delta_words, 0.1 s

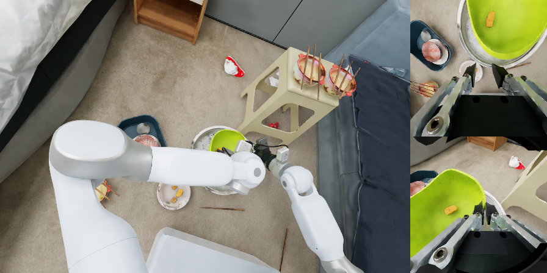R 397 798 328, -33 64 69, 90 0 43, 9. L 232 756 177, 2 98 21, 93 7 -37, 37. Camera 1025, 24 90 38, 97 -26 0

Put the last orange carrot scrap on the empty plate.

R right 0 tipaway 0 close 9 L right 43 up 2 away 43 tipaway 6 ccw 3 tipleft 2 open 1
